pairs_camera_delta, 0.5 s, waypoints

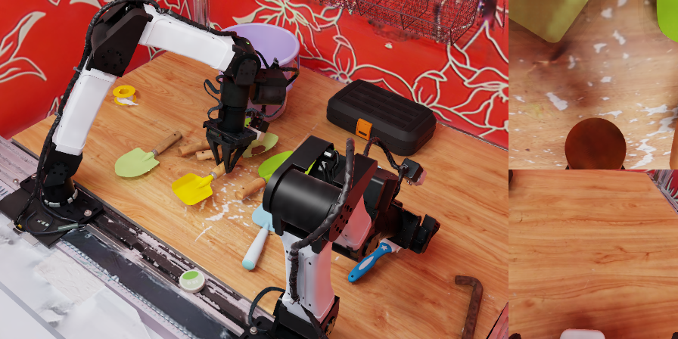R 300 89 1100, 70 -4 72, 67 39 -63, 92. L -62 -10 1243, -15 89 44, 74 40 -55, 21. Camera 856, 1 -75 -66

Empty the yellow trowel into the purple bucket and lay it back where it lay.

L: position x=-7 y=+20 z=+18 rotation rx=+1.5 ry=-2.4 rz=+0.6 grip=-12
